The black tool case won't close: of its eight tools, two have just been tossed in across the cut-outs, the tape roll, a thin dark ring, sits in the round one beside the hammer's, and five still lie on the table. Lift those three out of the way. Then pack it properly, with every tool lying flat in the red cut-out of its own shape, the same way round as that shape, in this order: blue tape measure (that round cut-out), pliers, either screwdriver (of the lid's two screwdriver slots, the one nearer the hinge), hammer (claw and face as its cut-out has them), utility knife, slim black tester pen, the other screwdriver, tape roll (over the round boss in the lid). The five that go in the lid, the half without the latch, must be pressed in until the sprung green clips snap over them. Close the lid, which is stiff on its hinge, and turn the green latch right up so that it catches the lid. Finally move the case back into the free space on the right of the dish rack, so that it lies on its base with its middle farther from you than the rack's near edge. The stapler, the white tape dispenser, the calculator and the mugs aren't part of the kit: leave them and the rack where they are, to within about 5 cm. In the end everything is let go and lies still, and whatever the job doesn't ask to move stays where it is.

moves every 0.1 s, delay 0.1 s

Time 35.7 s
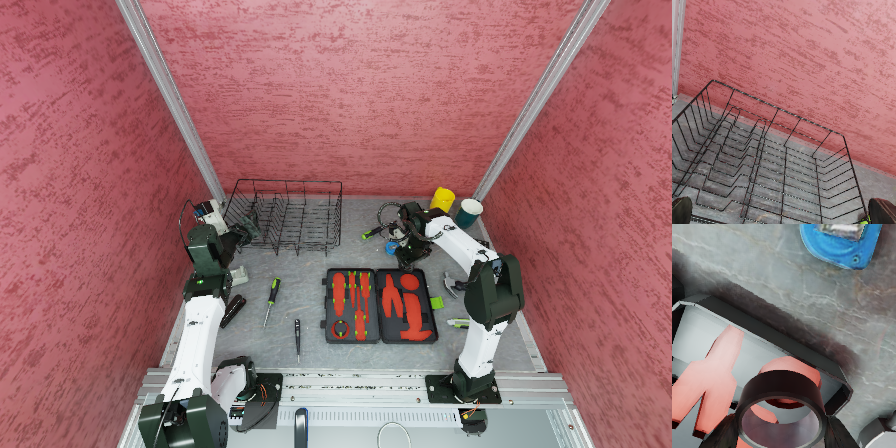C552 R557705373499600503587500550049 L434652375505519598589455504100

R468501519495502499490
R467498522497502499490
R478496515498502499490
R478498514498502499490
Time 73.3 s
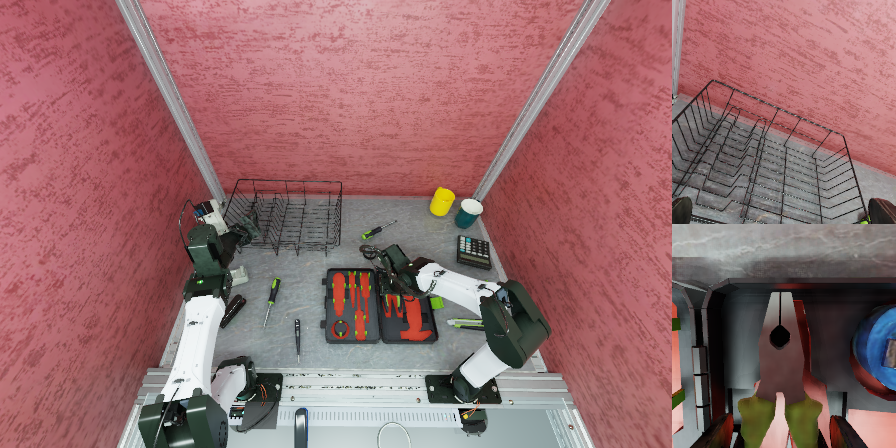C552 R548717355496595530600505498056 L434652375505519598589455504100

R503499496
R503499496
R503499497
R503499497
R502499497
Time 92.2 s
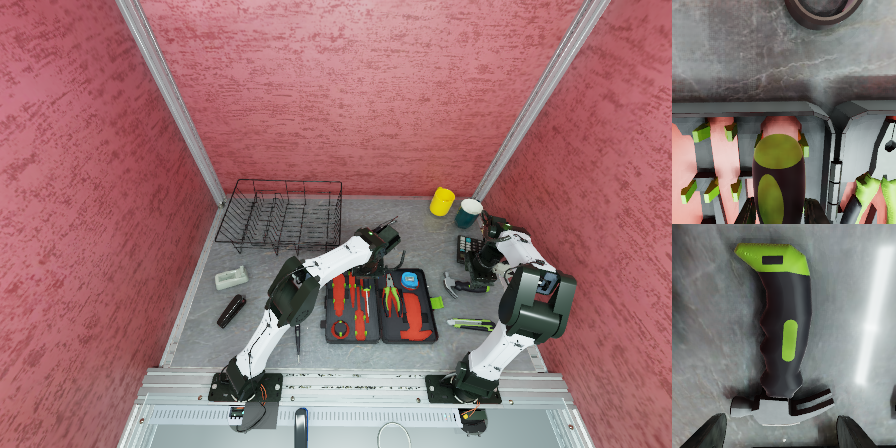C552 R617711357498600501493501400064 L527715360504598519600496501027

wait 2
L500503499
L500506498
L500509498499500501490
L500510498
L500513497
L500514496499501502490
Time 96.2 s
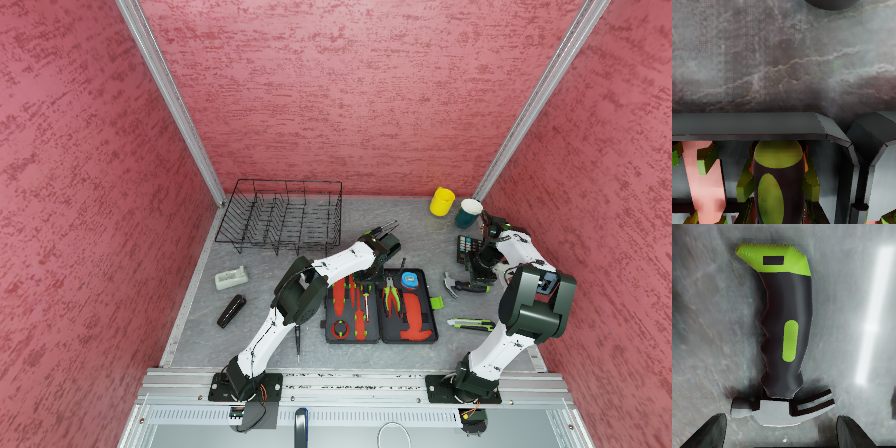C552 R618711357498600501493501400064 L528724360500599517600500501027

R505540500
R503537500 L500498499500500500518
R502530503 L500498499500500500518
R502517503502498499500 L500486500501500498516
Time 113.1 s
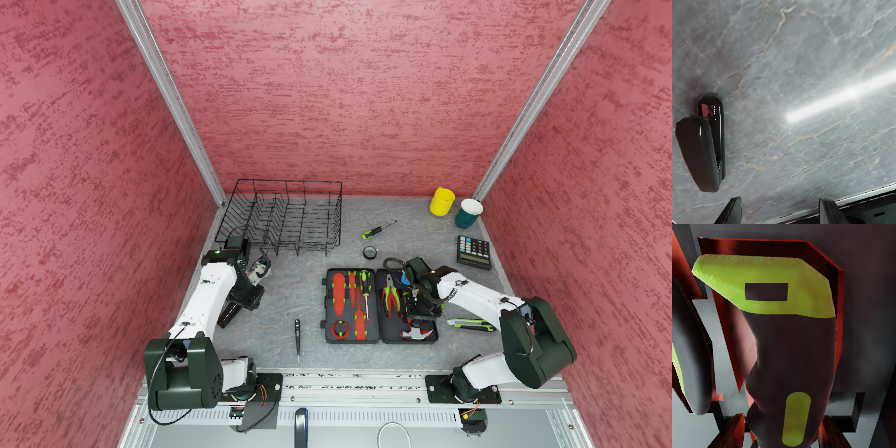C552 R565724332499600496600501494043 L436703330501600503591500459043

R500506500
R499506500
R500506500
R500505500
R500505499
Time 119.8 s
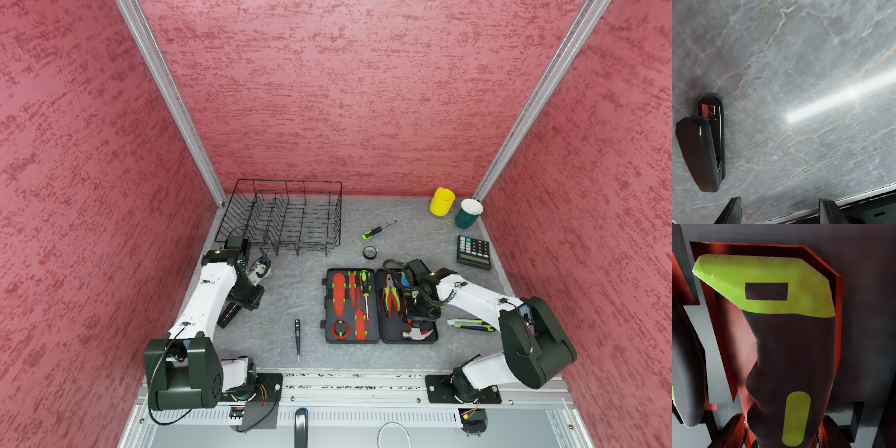C552 R566725332500600499600500495043 L436703330501600503591500459043

R498501500500500501522
R498501500500500501520
R500500497
R501500496
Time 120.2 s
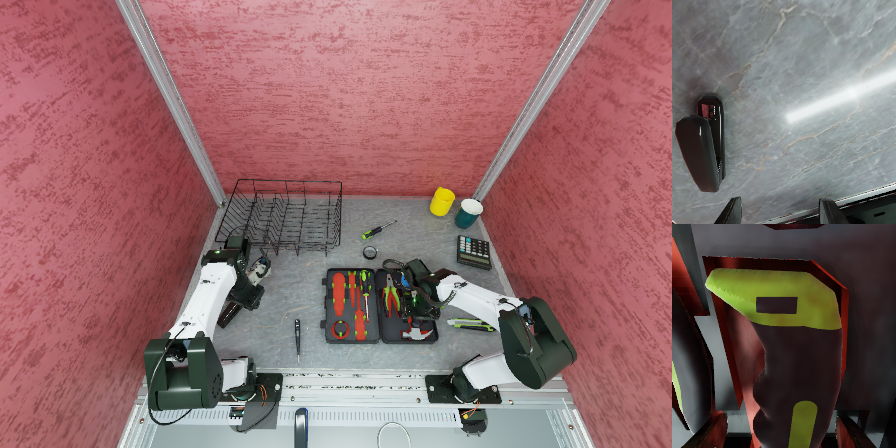C552 R565725333499600501600501495063 L436703330501600503591500459043

R501500496
R501488496501500501500
R502476497505500502500
R503458498505501502500
R504446499504502501500
R512452498500509500500
R520464495498517499500
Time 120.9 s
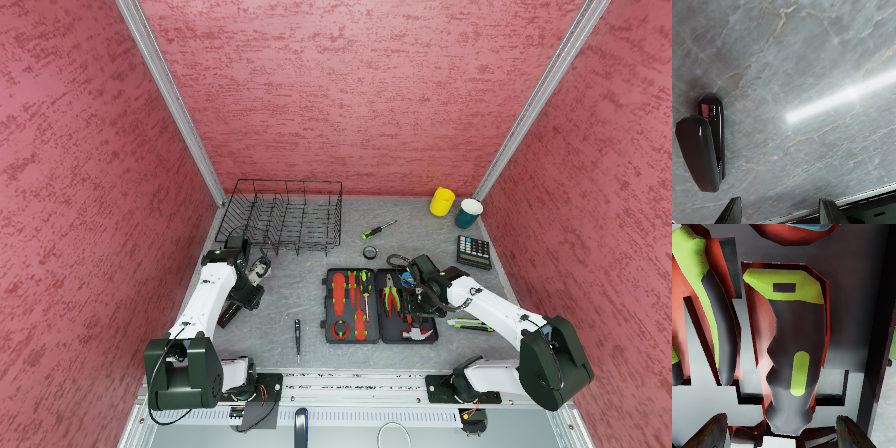C552 R564713334495600508600505494063 L436703330501600503591500459043

R528482490495522499493
R530492489494525498493
R528495492496526499500
R526497494497527500500
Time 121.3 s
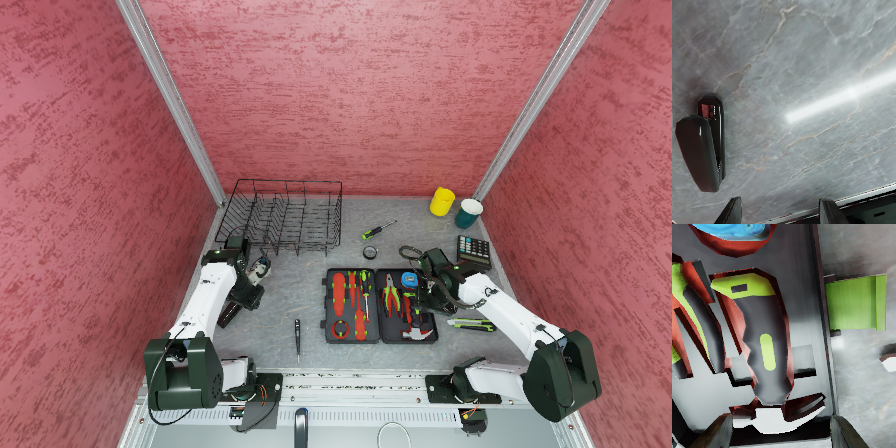C552 R572708332497600506597505474057 L436703330501600503591500459043

R527499494498527500500
R527501492497527500500
R526502491497526500500
R526502492497526500500
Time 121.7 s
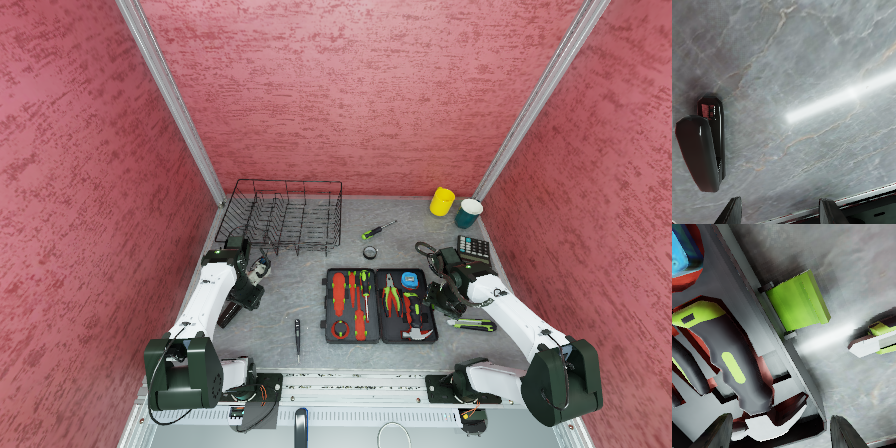C552 R581708332498600505584505446057 L436703330501600503591500459043

R526502492498526500500
R526502492498527500500
R525502492498526500500
R525501493498526500500
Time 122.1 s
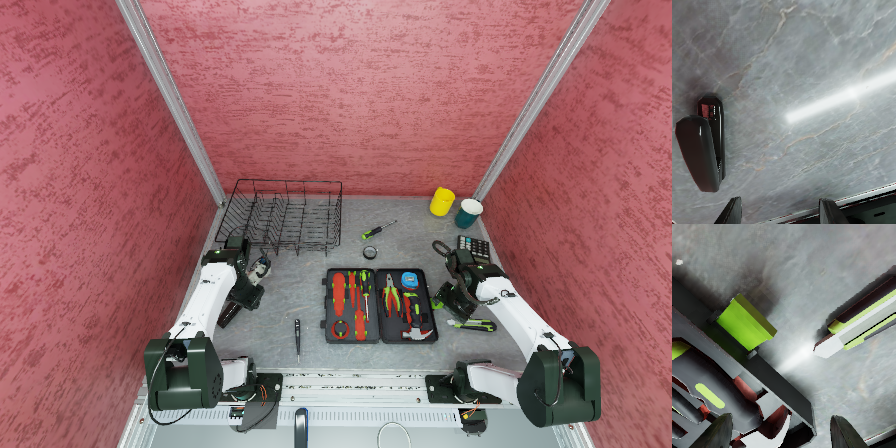C552 R589709330498600505567505426057 L436703330501600503591500459043

R525502493498526500500
R525502493497526500500
R525502492497526500500
R524503492497526501500
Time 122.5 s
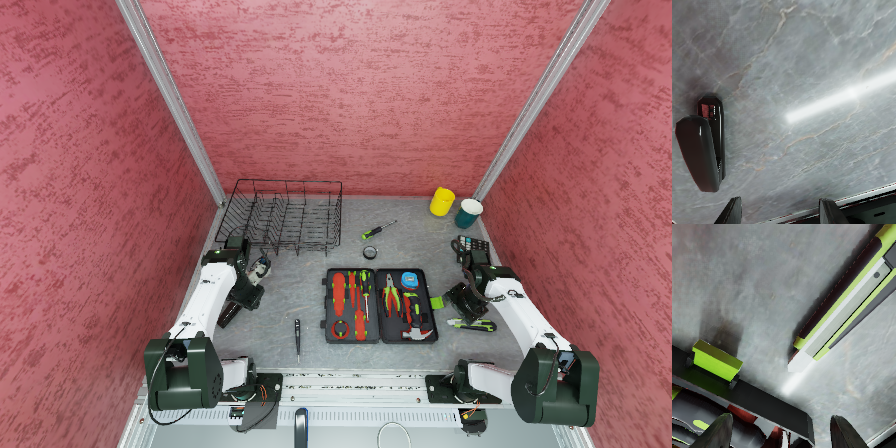C552 R597709329499600505545504411057 L436703330501600503591500459043

R524504492497526501500
R524505492497526501500
R522505493496525501500
R520504494497522501500
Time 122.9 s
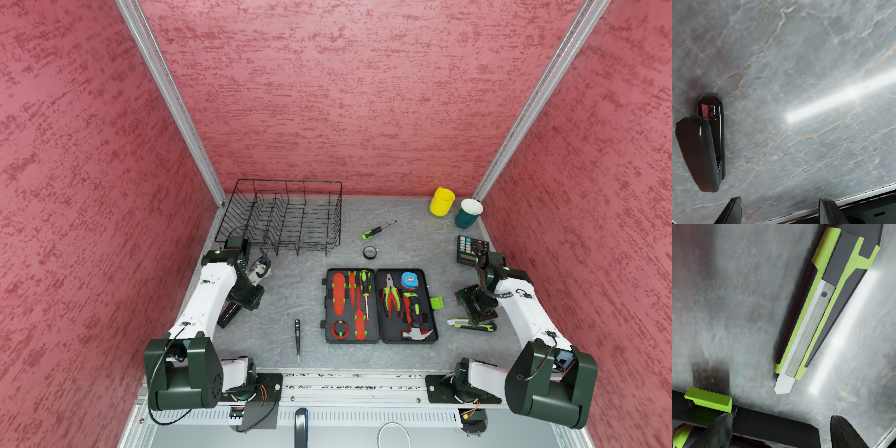C552 R605710326499600504519504402057 L436703330501600503591500459043

R517503495497518500500
R511501496498512500500
R510501497498510500500
R510500497499510500500
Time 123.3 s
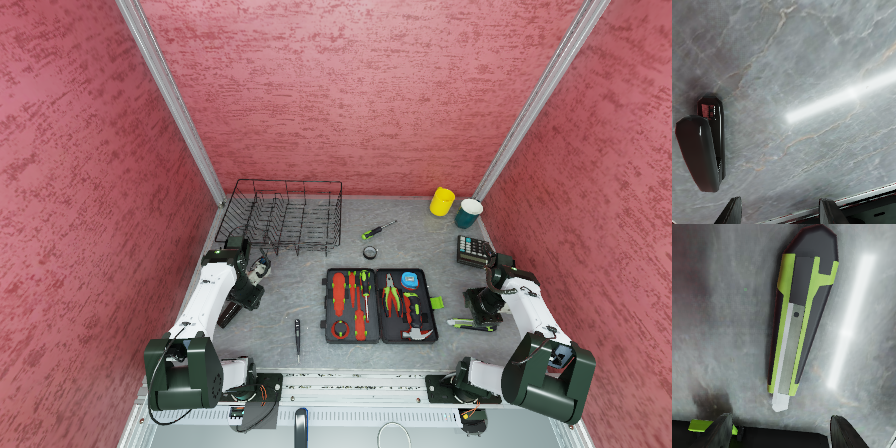C552 R608711325498600502505502400057 L436703330501600503591500459043

R512500497499511500500
R512500498499511500500
R511500498498510500500
R510500498498509500500
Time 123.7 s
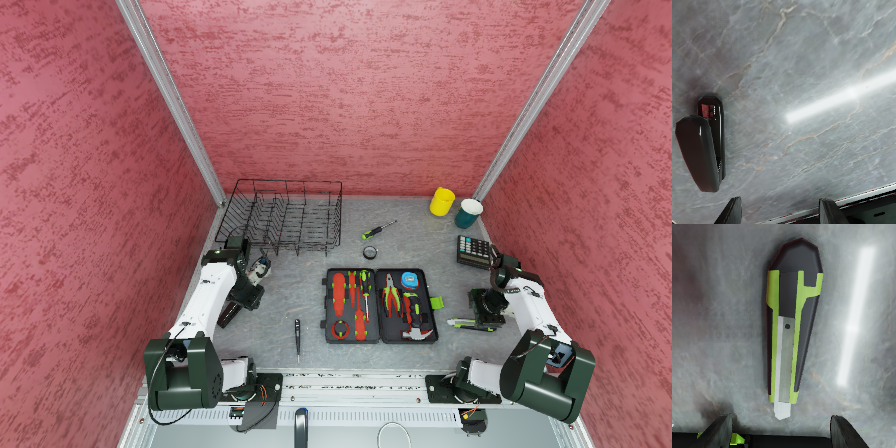C552 R611712324498600502496502400057 L436703330501600503591500459043

R508499499499507499500
R506498500499504499500
R505497500
R505497500
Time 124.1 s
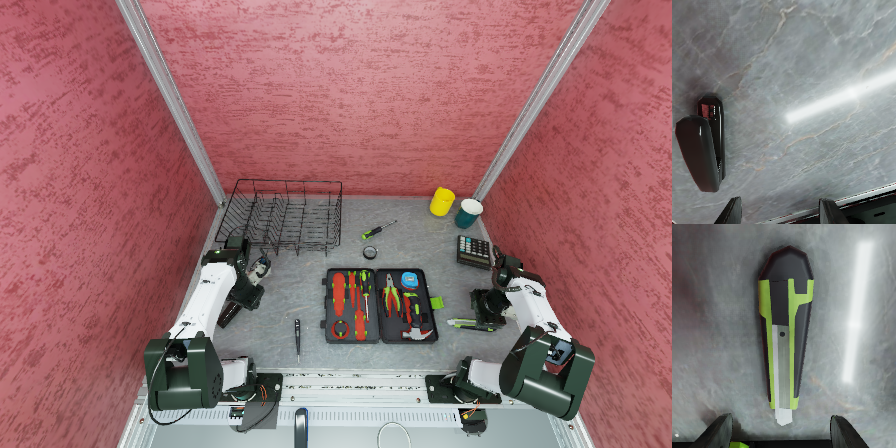C552 R612712324498600502491501400057 L436703330501600503591500459043

R505497500
R505497500
R504497499
R503498498
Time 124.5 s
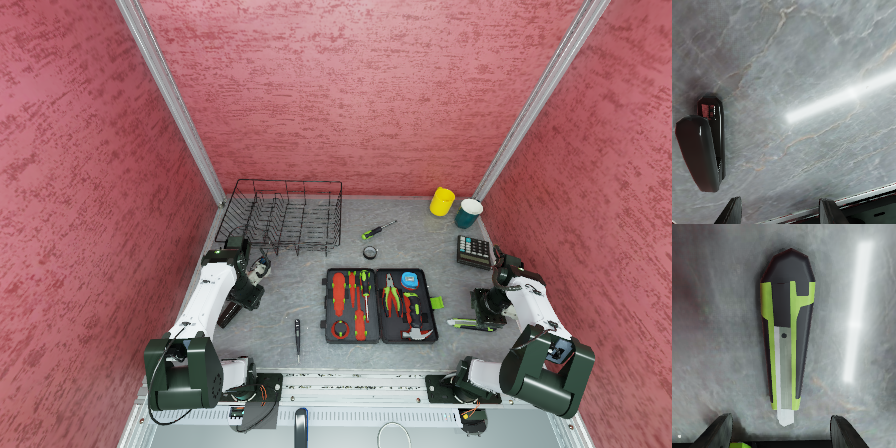C552 R613712325498600502490502400057 L436703330501600503591500459043

R502499497
R501499497
R501500498
hold
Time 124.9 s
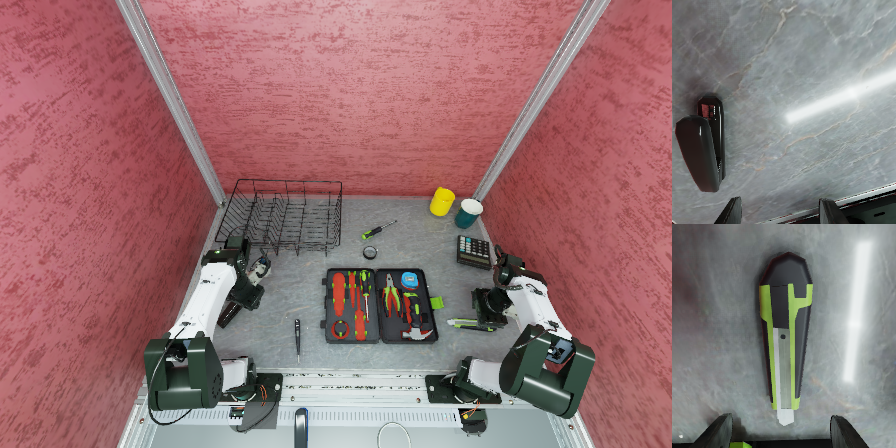C552 R613711324498600501490501401057 L436703330501600503591500459043

hold
hold
hold
hold
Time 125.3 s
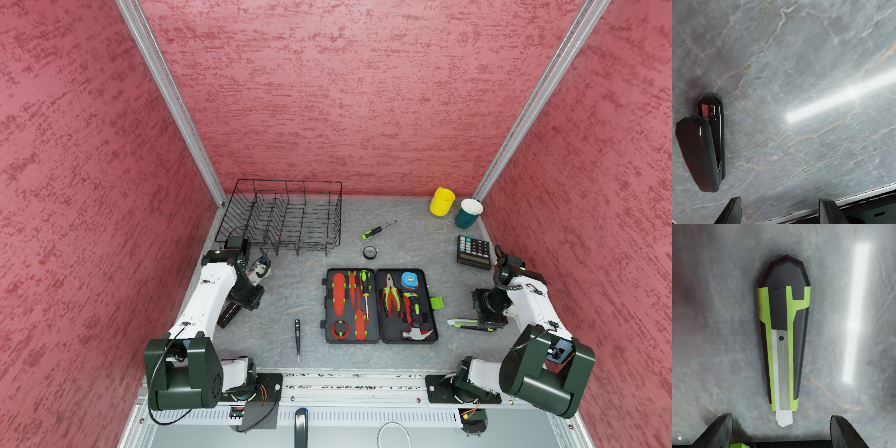C552 R613711324499600501490501401057 L436703330501600503591500459043

R502510500
R503520499
R503520499
R502522498
R502520501
R502521501
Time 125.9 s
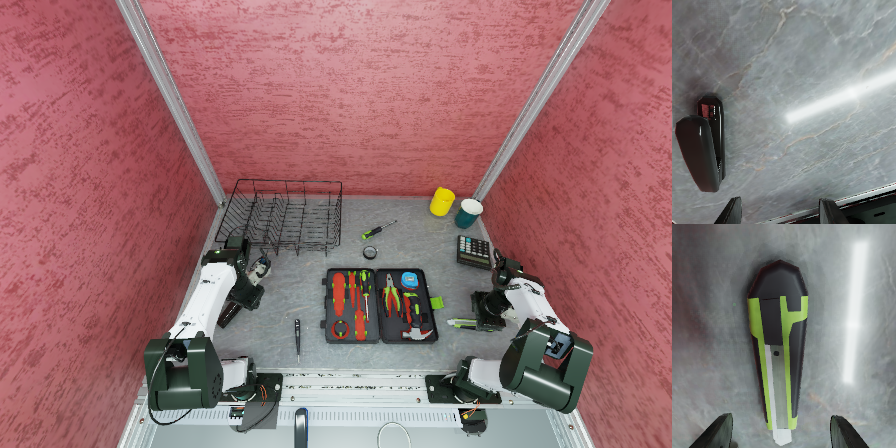C552 R614717323498600500488500401057 L436703330501600503591500459043

R501520500
R501515501
R501513501
R501513501
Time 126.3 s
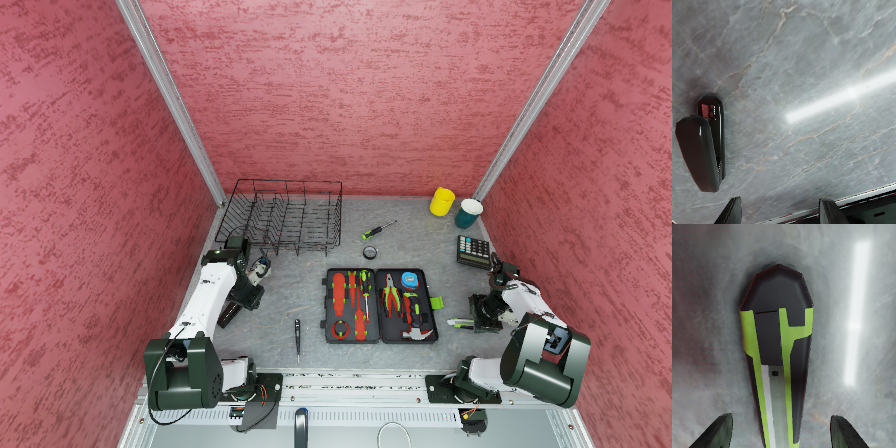C552 R614721323498600500488500401057 L436703330501600503591500459043

R500514499
R499514498
R499513498
R500510499
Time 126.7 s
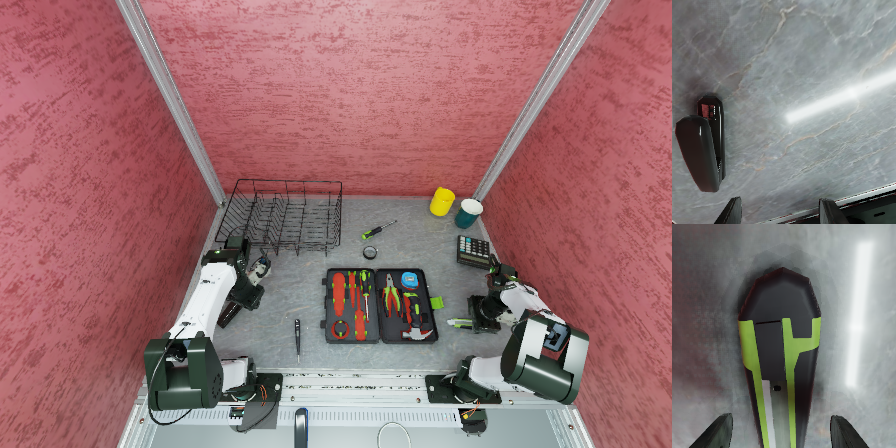C552 R614724324499600500488500401057 L436703330501600503591500459043

R500507499
R499505498
R499505497
R499505497
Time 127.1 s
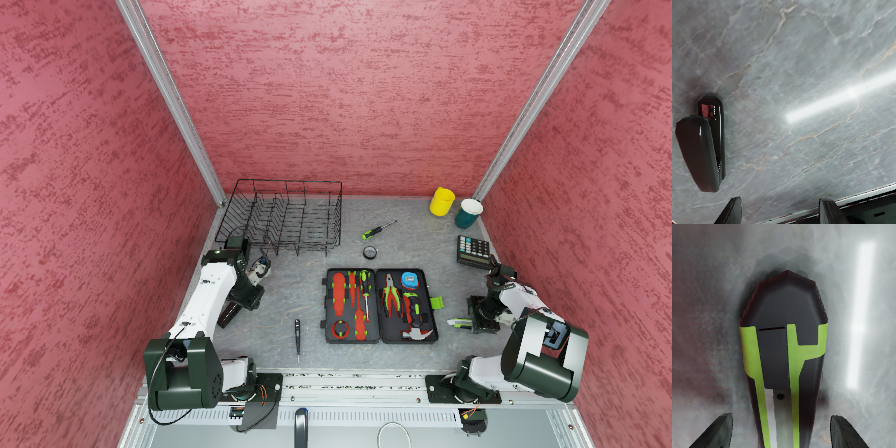C552 R614725324499600501488501401057 L436703330501600503591500459043

R499505497
R498504497
R499502499
hold
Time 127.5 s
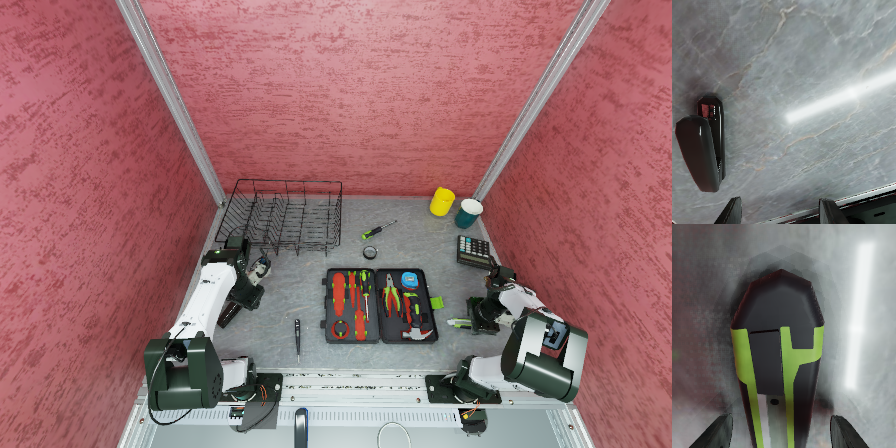C552 R614726323499600501489500401057 L436703330501600503591500459043

hold
hold
hold
R499500500500501500460
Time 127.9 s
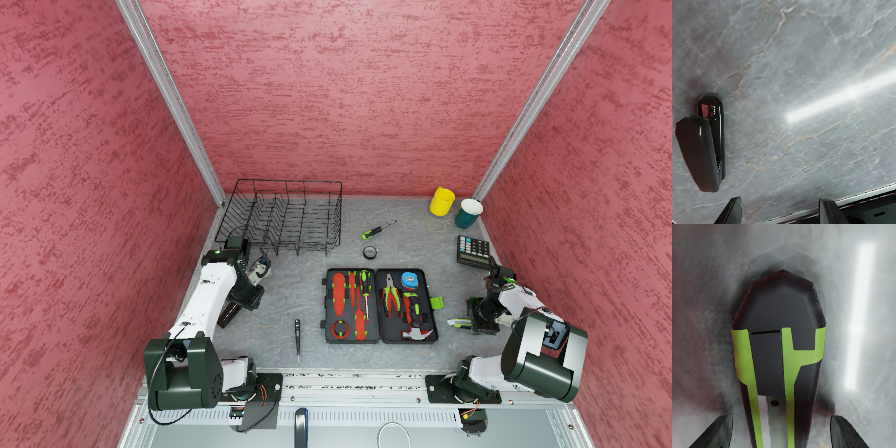C552 R614726323499600501490501401057 L436703330501600503591500459043

R499500500500501500460
R500500500500501500462
R499500499500500500466
R499500500500500500466
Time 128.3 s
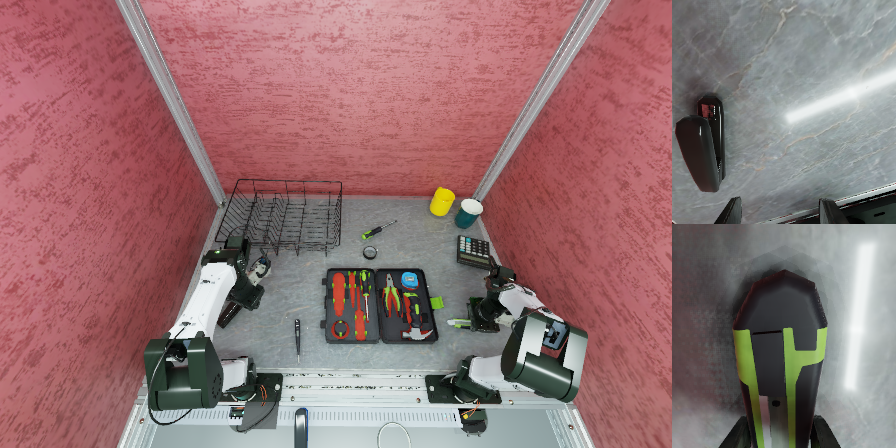C552 R614726323499600501490501401034 L436703330501600503591500459043

R500500500500500500466
R500485499
R500471499
R497452501500499500490
R495438504502498499490
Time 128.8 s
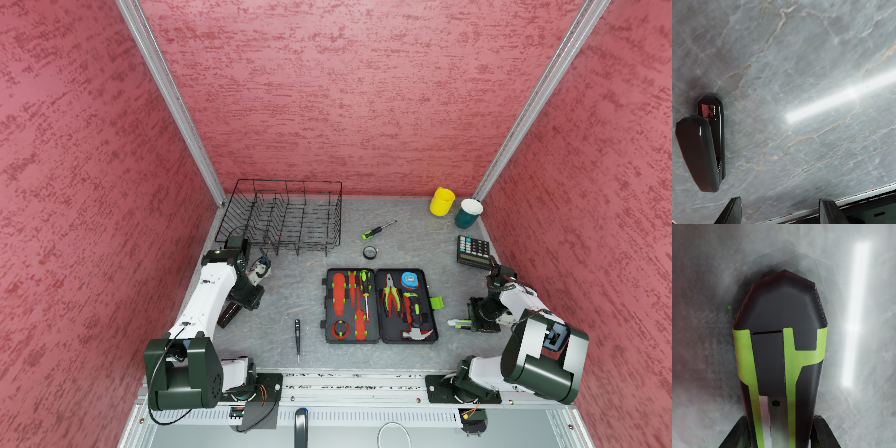C552 R614721323499600500490500401034 L436703330501600503591500459043

R481448505501492500490
R466463501499487501490
R462479498496486502490
R462486500497486501490
